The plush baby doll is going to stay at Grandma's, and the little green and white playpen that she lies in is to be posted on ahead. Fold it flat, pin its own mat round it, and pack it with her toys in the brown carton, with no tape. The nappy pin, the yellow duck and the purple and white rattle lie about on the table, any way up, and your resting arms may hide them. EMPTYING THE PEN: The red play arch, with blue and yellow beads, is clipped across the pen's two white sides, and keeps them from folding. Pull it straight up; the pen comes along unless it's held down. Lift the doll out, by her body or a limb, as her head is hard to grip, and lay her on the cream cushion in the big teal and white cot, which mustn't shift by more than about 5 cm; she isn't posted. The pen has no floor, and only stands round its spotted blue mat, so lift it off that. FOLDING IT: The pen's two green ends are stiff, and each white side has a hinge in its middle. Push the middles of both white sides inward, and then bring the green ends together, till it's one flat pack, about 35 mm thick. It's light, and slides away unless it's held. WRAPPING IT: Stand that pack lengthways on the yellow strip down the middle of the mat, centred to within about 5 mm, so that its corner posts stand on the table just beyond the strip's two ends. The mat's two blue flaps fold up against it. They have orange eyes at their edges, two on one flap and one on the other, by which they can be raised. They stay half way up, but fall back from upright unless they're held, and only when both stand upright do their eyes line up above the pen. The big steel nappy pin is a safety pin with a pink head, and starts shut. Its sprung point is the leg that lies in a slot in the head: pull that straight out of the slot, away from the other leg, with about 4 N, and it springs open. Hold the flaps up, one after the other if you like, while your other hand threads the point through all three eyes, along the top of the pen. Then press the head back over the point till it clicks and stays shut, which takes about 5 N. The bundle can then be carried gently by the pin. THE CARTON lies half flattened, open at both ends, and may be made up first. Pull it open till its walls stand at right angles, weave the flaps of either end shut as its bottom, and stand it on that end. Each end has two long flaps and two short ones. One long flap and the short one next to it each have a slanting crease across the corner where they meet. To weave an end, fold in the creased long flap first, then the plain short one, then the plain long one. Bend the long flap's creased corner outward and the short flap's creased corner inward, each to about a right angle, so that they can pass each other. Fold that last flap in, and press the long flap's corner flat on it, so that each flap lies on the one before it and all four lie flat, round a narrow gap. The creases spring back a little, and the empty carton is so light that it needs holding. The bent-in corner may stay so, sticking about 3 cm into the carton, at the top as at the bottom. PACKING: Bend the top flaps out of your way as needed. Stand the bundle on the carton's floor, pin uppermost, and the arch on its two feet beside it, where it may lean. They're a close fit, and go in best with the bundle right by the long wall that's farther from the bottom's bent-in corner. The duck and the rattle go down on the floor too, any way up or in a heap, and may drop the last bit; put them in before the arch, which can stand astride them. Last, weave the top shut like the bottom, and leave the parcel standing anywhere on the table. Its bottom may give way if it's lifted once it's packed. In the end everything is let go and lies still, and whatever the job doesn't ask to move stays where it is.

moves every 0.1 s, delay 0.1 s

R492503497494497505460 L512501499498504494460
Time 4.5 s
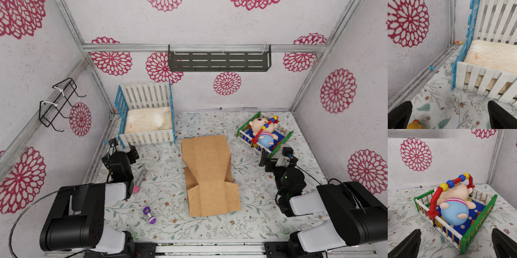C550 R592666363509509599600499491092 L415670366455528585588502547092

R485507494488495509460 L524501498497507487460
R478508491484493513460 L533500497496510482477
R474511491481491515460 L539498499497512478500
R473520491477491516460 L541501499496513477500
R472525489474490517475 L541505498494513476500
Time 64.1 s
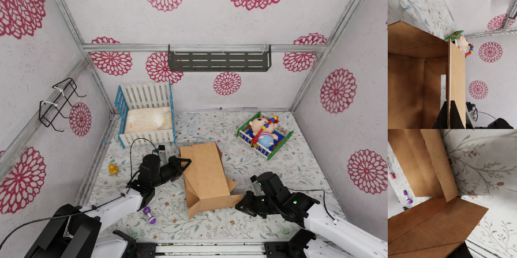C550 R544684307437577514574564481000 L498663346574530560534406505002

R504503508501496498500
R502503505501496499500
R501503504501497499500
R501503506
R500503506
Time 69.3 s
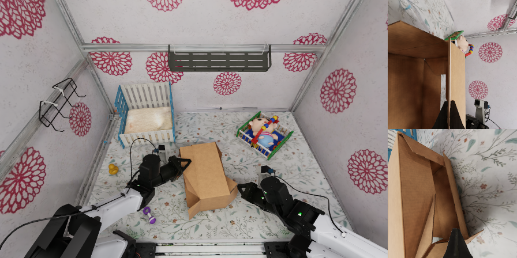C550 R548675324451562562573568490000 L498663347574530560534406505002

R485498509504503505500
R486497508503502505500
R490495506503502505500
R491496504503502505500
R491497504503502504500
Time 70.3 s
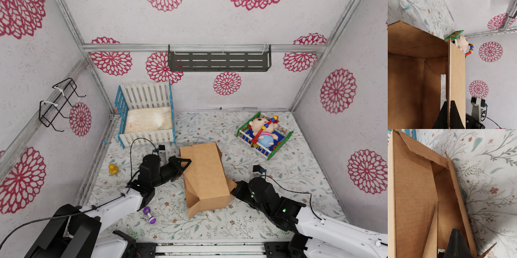C550 R542678328453560565573568489000 L498663346574530560535406505002

R496500498500500503500
R496500498500500503500
R496500498500500503500
R496500498500500503500
R496500497
R496500497
R496500497
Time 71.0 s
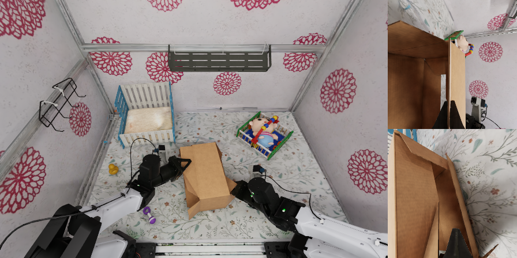C550 R542678329454560566572569488000 L498663346574530560535406505002

R496501497
R496501497
R496501497
R496501496
R496501496
R496501496
R496501496
R496501496
R496501497
R497501497
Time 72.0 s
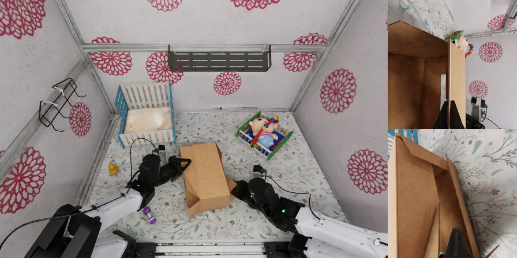C550 R542678329454559566571569488000 L498663346574530560534406505002

R497501497
R497501497
R497501497
R497501497
R497501497
R497501497
R506492489495493504500
R515482482490487507500
R523481475487483509500
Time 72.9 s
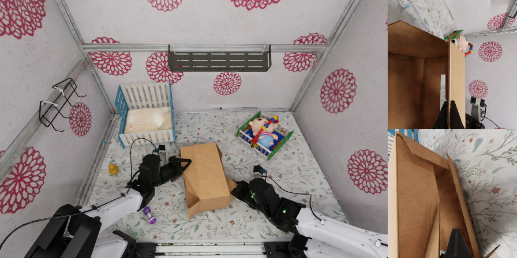C550 R542677327450559564569571488000 L498663346575530559534406505002

R527486472485481507500
R526498469484479505500
R525503467483477505500
R524513466484476506500
R521517466486476508500
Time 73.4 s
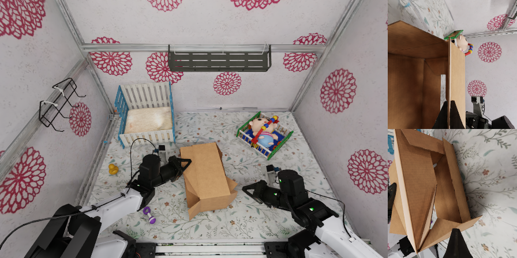C550 R553673320433560543561578486000 L498663346575530559533406506002

R511513472491480507500
R497511480495483506500
R488510487499486505500
R490509495501491503500
R491510500501496501500
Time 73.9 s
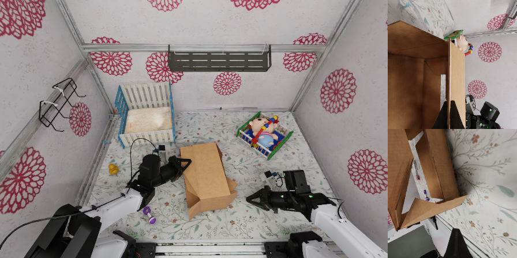C550 R556680313422559520557581485000 L498663346575530559533406506002

R492507505
R493505507503500500500
R496506509
R498507509500503498500
R497507509500503498500
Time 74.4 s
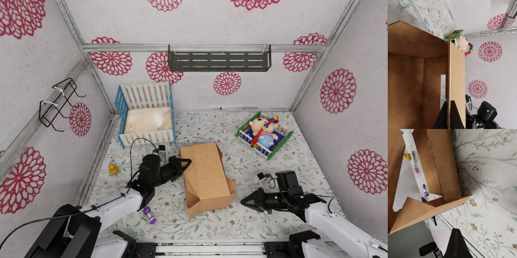C550 R550684311419557514555582488000 L498663346575530559534406505002

R498507509500504498500
R499508509500504497500
R502507509501504497500
R505505509501505496500
R507505508501505496500
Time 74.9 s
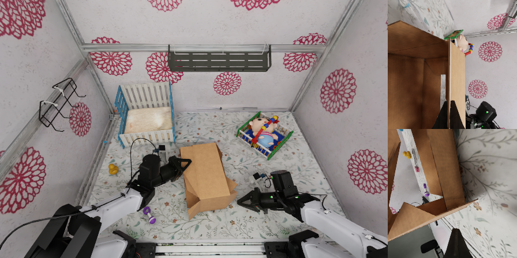C550 R547685312418555512554583488000 L498663346575530559534406505002

R507504507501504496500
R507505506501504496500
R507504506501504496500
R507505506501504496500
R507505506501504496500
R507505506501504496500
R507505505500504496500
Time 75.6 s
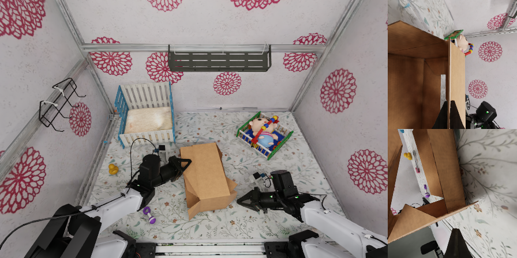C550 R547685312418555513554583488000 L498663346575530559534406505002

R507505505500504496500
R507505505500504496500
R507505505501504496500
R507505505501504496500
R507504505501504496500
R507504506501504496500
R507503506501504496500
R507503506501504496500
R507503506501504496500
R507503506501504496500
R507503506501504496500
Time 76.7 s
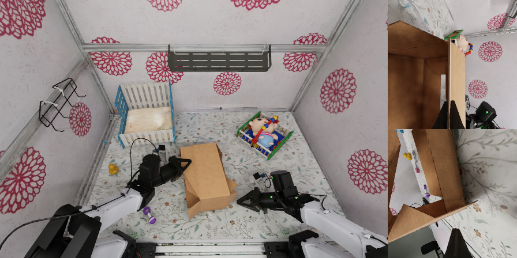C550 R547685312418555513554583488000 L498663346575530559534406505002

R506503505501503496500
R504502504501502497500
R503501503
R502500502
R502499502
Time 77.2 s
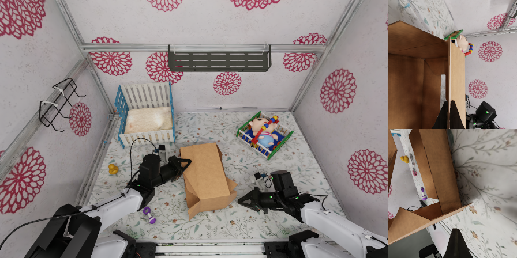C550 R548686313420558515556582487000 L498663346575530559534406505002

R502499502
R499499505
R496499509
R493499513
R491497516
R486494518
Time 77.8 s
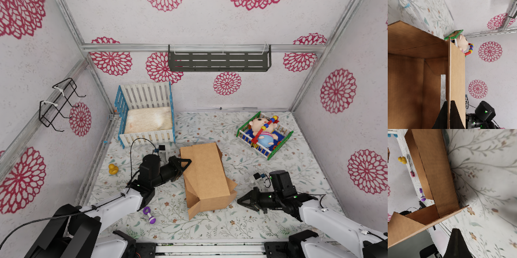C550 R548688313421559514557581485000 L498663346575530559534406505002

R484492518503501501500
R481493516503501501500
R481493515503502501500
R486492515504502501500
R486490516505503502500
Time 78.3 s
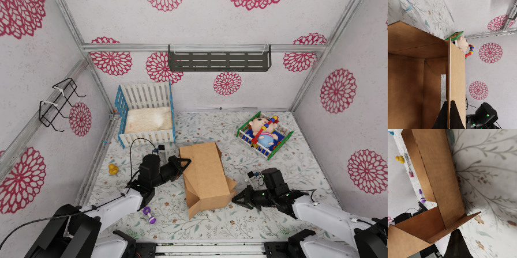C550 R542689315421560512559580484000 L498663347573531561535406505002

R486489517505502502500 L502499498
R484489517505501503500 L502499498
R486488518506501503500 L503500497
R486486519507501503500 L503500497
R485484519509501503500 L503500496
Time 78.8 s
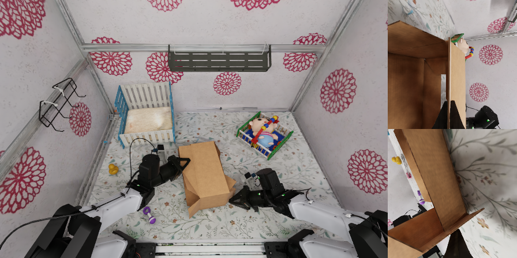C550 R540690314422562510560578481000 L497663348572531562535406505002

R483484519509501504500 L504500496
R482483520509501504500 L504500496499503500498
R484483520509501505500 L505500495499503500499
R486481521510501505500 L505500495499503500499
R487480522510501505500 L505501495499504500499
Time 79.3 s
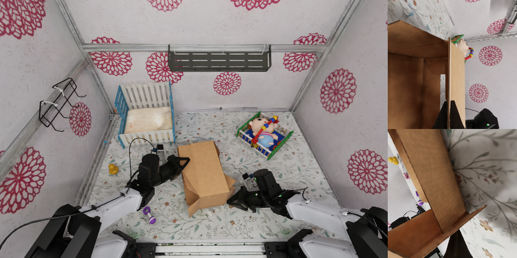C550 R538691314423563510561577480000 L497663348572530563535406506002

R488481521510501505500 L505501494499504500499
R488481521511500505500 L505501494499504500499
R488481520511500506500 L506501494499504500499
R488481520511500506500 L506501494499504500499
R488481520511500506500 L506501494499504500498
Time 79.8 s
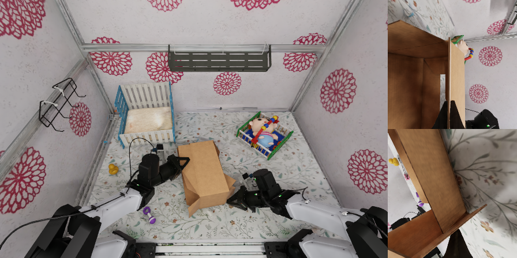C550 R538691314424564510561577479000 L496663348572530563535406506002

R488481520510500506500 L506501493499504500498
R489481519510499505500 L506501493499504500499
R489481519510499505500 L506502493499504500498
R489481519510499505500 L506502493499504500498
R489481519510499505500 L506502493499504500498
R489481519510499505500 L506502493499504500499
R489481518510499505500 L506502493499504500498
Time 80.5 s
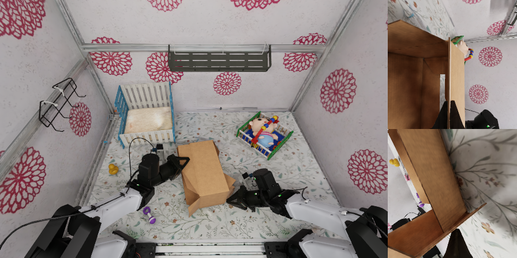C550 R537691315424563511561577479000 L496663348571530563534406506002

R490482517510499505500 L506502493499505500498
R490483515509499505500 L506502493499504500498
R492486512508499505500 L506502493499504500498
R492487511508499505500 L506502493499504500498
R492487511508499505500 L506502493499504500498
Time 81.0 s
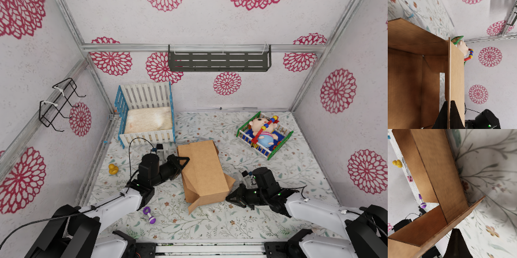C550 R537690316423563513560578480000 L496663348571530563534406506002

R500488505508499504500 L506502493499504500498
R509490498507499504500 L506502494499504500498
R516490495507499506500 L506502494499504500499
R520493491506500506500 L505502494499504500498
R516501489502499504500 L504502495499504500498
